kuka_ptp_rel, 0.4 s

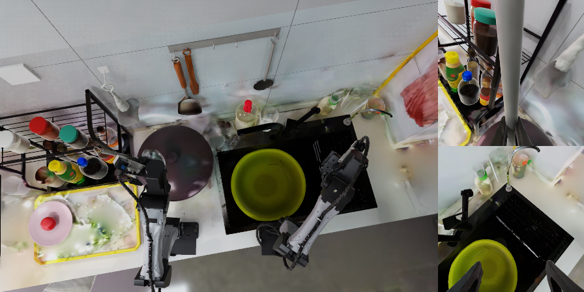R joints -35 71 94 -74 0 0, 237 -395 330, 52 -36 -77, -58 -82 0, 71. L joints -4 53 74 -50 -48 -38, 236 340 383, 63 71 -32, 78 -58 25, 11. Camera -4 11 1423, 26 2 -97, 0 -100 -2

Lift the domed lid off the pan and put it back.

R: GRIP(72.1)
L: PTP_REL {A1 -5.91, A2 2.92, A3 -0.97, A4 1.71, A5 1.52, A6 -5.40}
L: GRIP(0.0)
